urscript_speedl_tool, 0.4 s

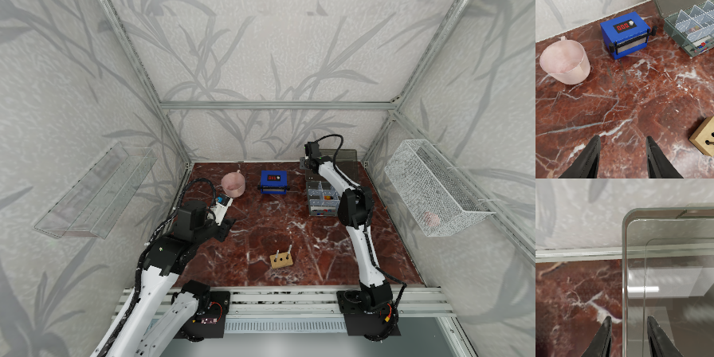R 218 705 691, 2 70 72, 100 0 -4, 29. L -147 573 283, 39 64 66, 86 1 -51, 40. Camera 798, -1 77 63, 100 1 0

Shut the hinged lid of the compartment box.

speedl(in_tool([0.000, 0.001, 0.001, 0.00, 0.00, 0.00]), a=5) # right
rq_move(172) # right
speedl(in_tool([0.000, 0.000, 0.000, 0.00, 0.00, 0.00]), a=5) # left
rq_move(144) # left
